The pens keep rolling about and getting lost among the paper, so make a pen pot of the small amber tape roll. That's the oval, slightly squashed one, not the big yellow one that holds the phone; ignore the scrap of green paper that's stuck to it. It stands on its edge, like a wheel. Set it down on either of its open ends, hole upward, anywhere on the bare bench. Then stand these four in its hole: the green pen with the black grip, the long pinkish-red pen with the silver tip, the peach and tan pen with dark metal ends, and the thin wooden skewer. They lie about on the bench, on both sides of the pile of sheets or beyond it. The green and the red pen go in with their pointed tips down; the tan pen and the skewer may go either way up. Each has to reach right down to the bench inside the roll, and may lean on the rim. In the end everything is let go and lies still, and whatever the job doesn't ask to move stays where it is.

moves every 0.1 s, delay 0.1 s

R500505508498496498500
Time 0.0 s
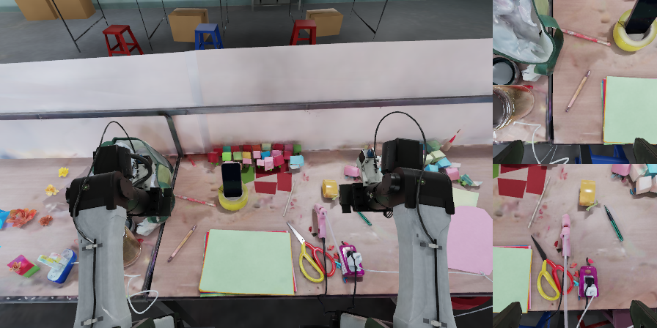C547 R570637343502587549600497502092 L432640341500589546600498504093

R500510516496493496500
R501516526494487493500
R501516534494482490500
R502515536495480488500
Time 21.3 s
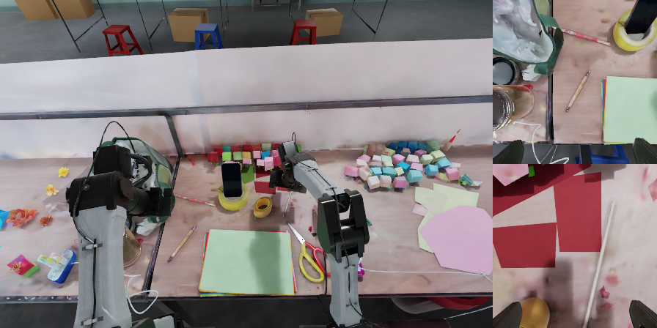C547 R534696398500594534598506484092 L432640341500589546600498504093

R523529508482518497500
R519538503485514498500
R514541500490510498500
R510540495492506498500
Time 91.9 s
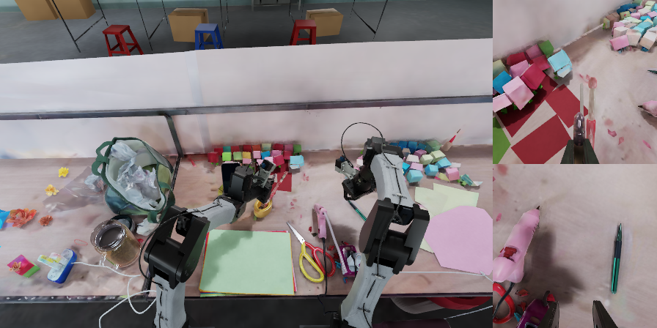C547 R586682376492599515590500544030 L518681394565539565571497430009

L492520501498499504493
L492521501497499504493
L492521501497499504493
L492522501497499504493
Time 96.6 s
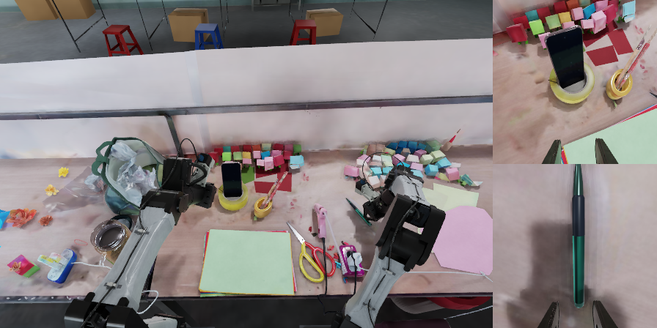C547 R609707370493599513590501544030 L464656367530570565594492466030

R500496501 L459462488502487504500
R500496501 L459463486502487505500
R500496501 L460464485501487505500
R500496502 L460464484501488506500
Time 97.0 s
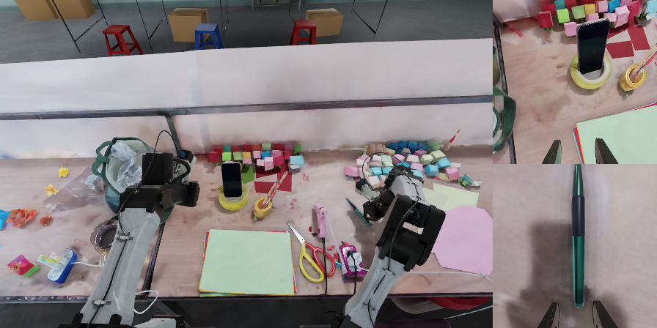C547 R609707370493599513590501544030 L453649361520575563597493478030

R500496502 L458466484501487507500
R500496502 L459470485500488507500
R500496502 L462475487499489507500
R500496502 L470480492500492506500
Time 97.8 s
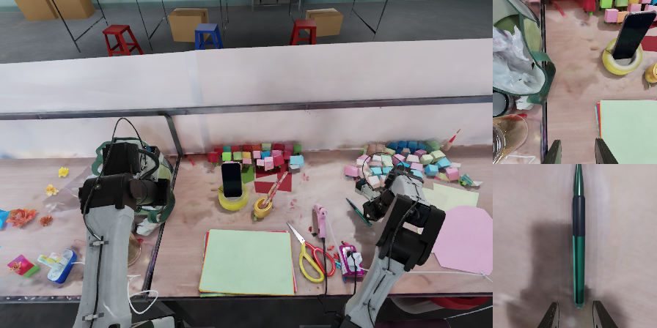C547 R609707370492599513590501544030 L435638352503581558600497499030

R501496501 L485490497500496505500
R501496502 L486491497500497505500
R501496502 L486491497500497505500
R500496502 L487491498501497504500
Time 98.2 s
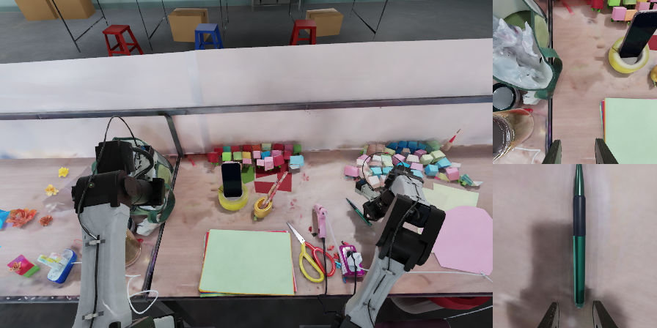C547 R609707370492599513590501544030 L432637350501582557600498501030

R501496502 L492492498502498503500
R501496502 L497493497502499503500
R501496502 L498493498502499503500
R501496502 L497494497502499503500
R501496502 L496494497502499503500
R501496502 L496494497502499503500
R501497502 L497494497502499503500
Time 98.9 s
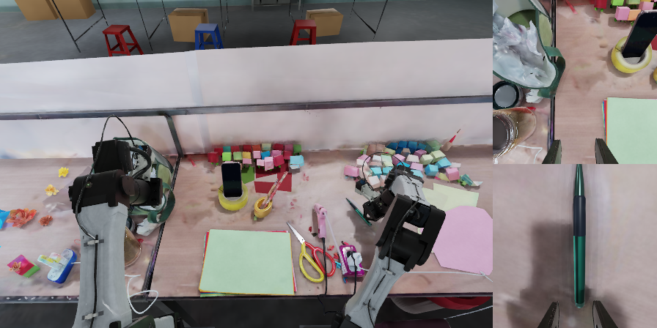C547 R609707370492599513590501544030 L431637350500582557600499503030

R500497501 L497494497502499503500
R500498501 L497494497502499503500
R500498500 L496494497502499503500
L496494497502499503500
L497494498502499502500
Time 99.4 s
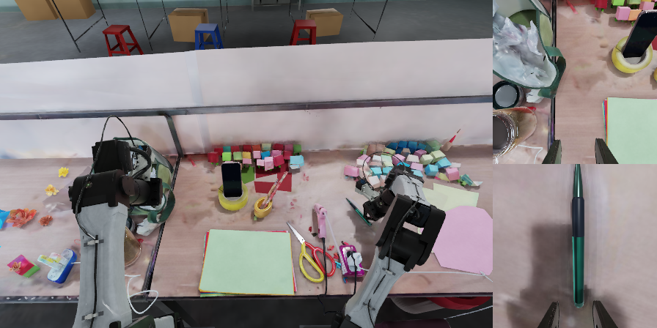C547 R609707371492599514590501544030 L431637350499582557600499503030

R500498500 L497494498502499502500
L498494498502499502500
L498494498
L498494498
L497494498502499502500
L497494498
L498494498
L498494498
L498494498
L498494498
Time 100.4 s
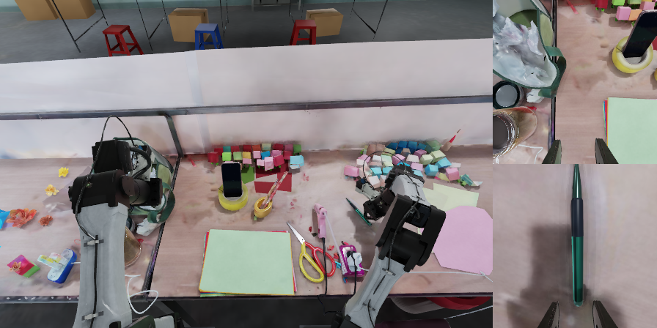C547 R609706371493599514590500544030 L431637350499582557600499503030

L498494498
L497494498502499502500
L497494498
L498494498
L499495498
L499495498
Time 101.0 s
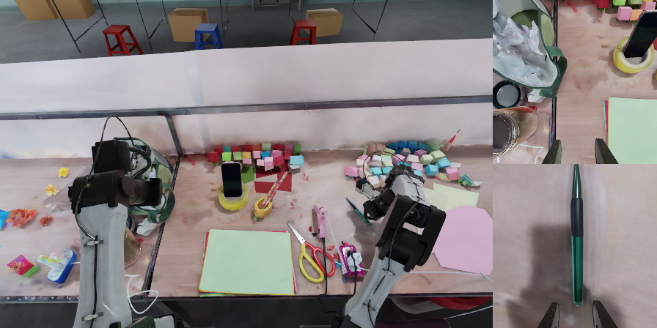C547 R609706371493599514590500544030 L430636350498582557600500503030

L499495499
L499496499
L498497500
L499497500
R500504499 L499497500
R500507498 L499497500
R499509498 L499497500
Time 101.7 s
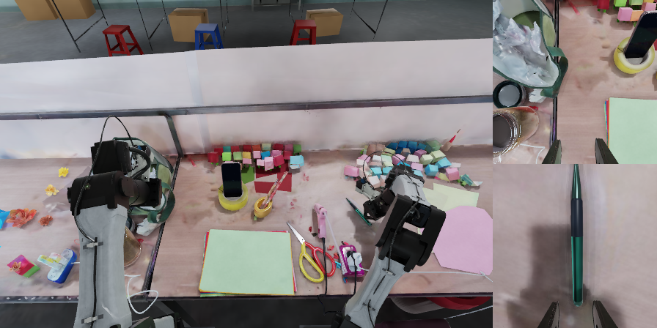C547 R609706371493599514590500544030 L430636349498582557600500504030

R498510497 L499497500
R499510497499499501500 L499497500
R499510497 L499497500
R499512497498499502500 L499497500
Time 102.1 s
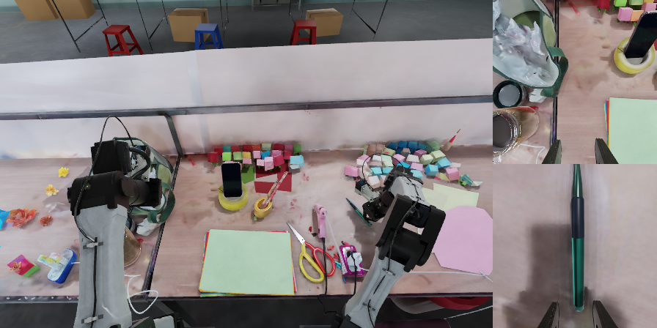C547 R609708371493599515590500544030 L430636349498582557600500504030

R499514497 L500497500
R499515497498499502500 L500497500
R498518496497499502500 L500497500
R498521495497499502500 L499497500
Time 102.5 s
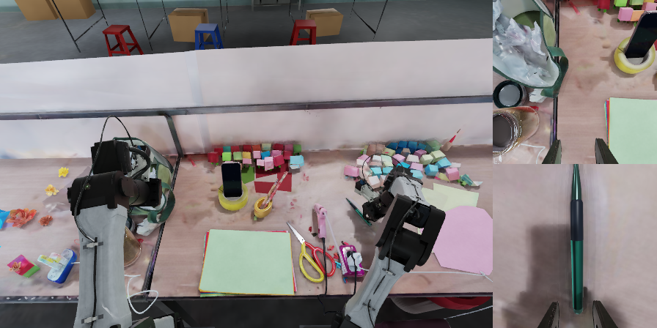C547 R609708371493598516590500544030 L430636349498582557600500504030

R498521495497499502500 L499497500
R498522494496499502500 L500497500
R498523494496499502500 L500497500
R498524494496499502500 L500497500
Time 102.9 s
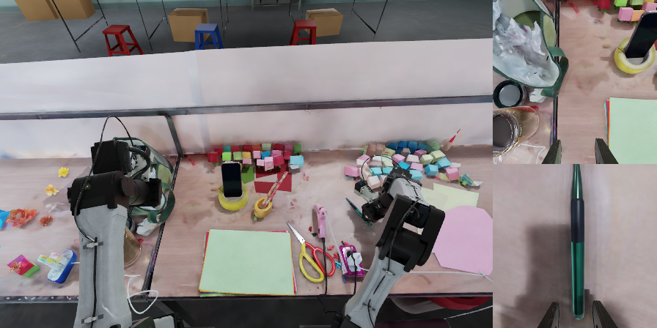C547 R609710371493598516590499544030 L430636349498582557600500504030

R498525494495499503500 L499497500
R497527493495499503500 L499497500
R498527494495499503500 L500497500
R497528493495499503500 L500497500
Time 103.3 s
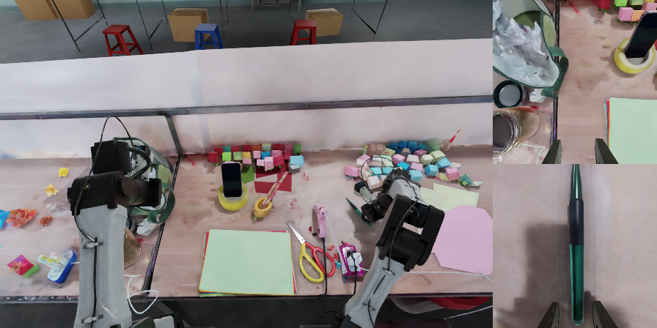C547 R609711371493598517590499544030 L430636349497582557600500504030

R497529492494499503500 L500497500
R496529491494499503500 L500497500
R496529491494499504500 L500497500
R496529491493499504500 L499497500
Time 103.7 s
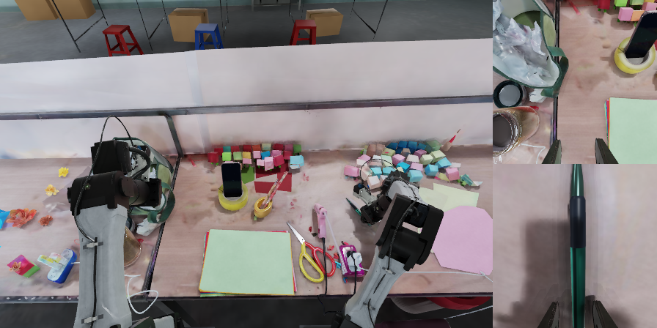C547 R609714371493598516590499544030 L430636349497582557600500504030

R496529491493499504500 L499497500
R496528491493499504500 L500497500
R500500500500500500500 L500497500
L500497500
L500497500
L500497500
R500502499500500500492 L500497500
R500502499500500500492 L500497500
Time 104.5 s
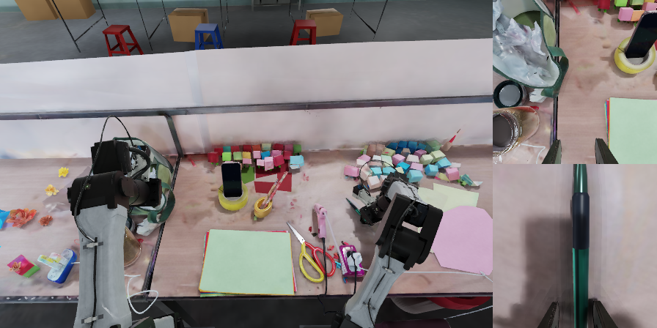C547 R609715371492599515590500544028 L430636349497582557600501504030

R500502499500500500484 L500497500
R499502499499500500485 L499497500
R499502499499500500489 L499497500
R500501499499500500492
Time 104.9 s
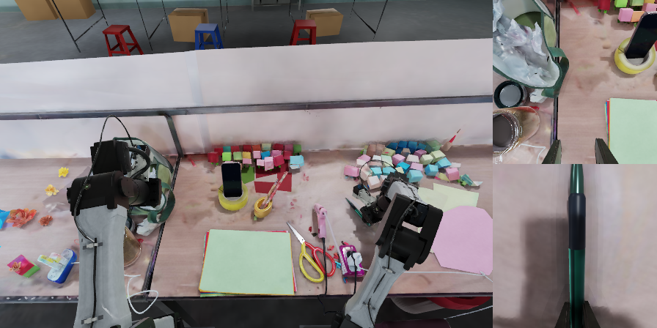C547 R609715371493598516590500544011 L430635349497582558600501504030

R500501498499500500495
R500502499499500500495
R500488502500499499491
R500475505501499498491
R494456511502493494491
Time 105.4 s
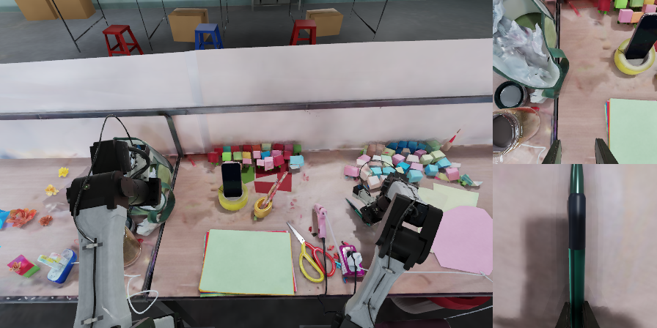C547 R608714370492599514590501544010 L430635349497581558600501504030

R489440520503488489491
R482439525503483484491
R480447524502480481491
R479461518499480481491
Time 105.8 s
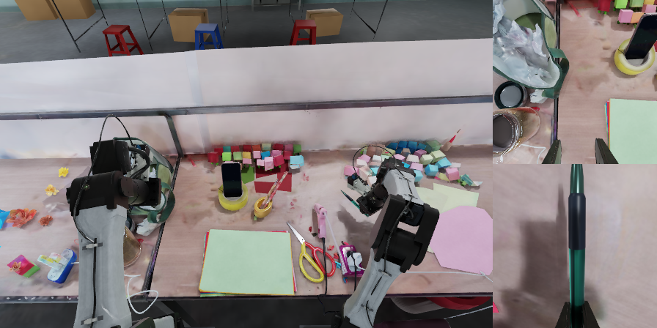C547 R601699374497599514584495553010 L430635349497581558600501504030

R480468513497480480491
R480470512498480480491
R480468512498480480491
R479467512499480480491
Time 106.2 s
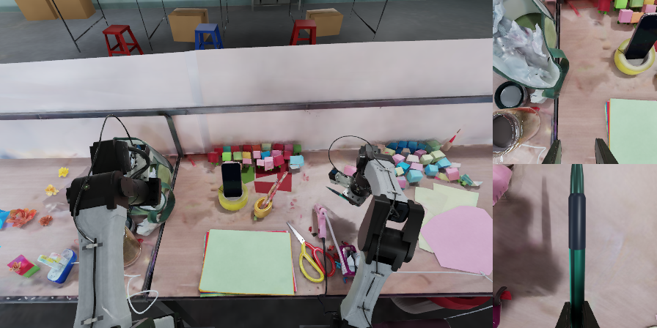C547 R590691377509599511569485571010 L430635349497581558600501504030

R479468512499480479491
R478470509499480479491
R478470508498480479491
R478470507498481480491
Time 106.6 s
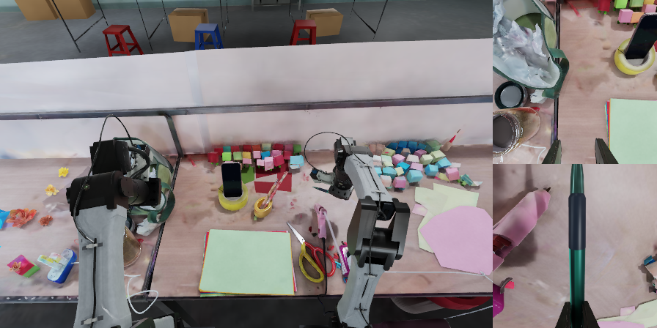C547 R578685379522597512549478584010 L430635349497581558600501504030

R478470507499481480491
R477473507498481480491
R477475506497480480491
R477480507497480480491
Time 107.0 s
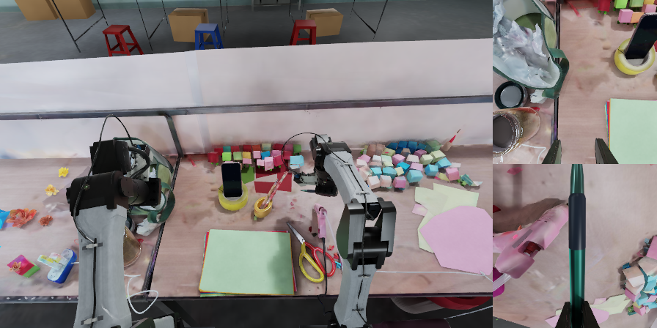C547 R567679379534593514527476593010 L430635349497581558600501504030

R478485507495481480491
R478487507494481479491
R477490510495481479491
R476496510494481479491
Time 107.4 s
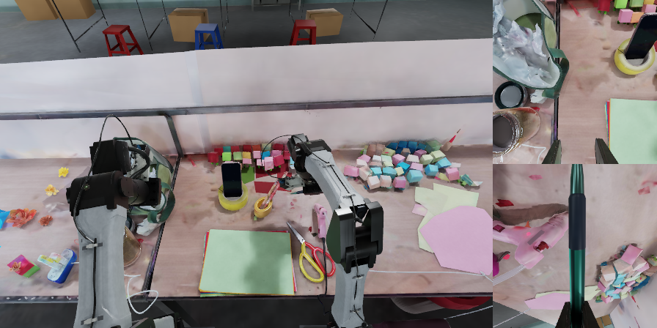C547 R556674379544587520503476597010 L430635349497581558600501504030

R475498509493480479491
R474496510494480478491
R473493511495480478491
R472493513495480478491
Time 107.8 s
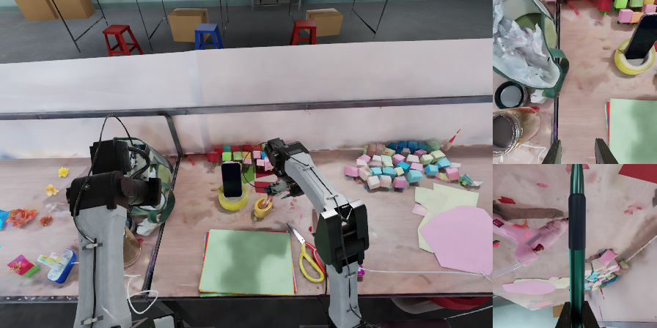C547 R545672380553581527480481596010 L430635349497581558600501504030

R471494514496480478491
R471496516496480478491
R470497516496480477491
R468499520498480477491
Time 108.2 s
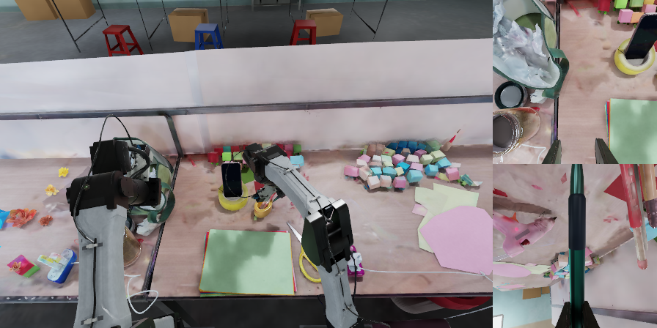C547 R534670382558573537458488590010 L430635349497581558600501504030

R466501523499479476491
R469503524498481476491
R473504525499483478491
R479505523499486480491
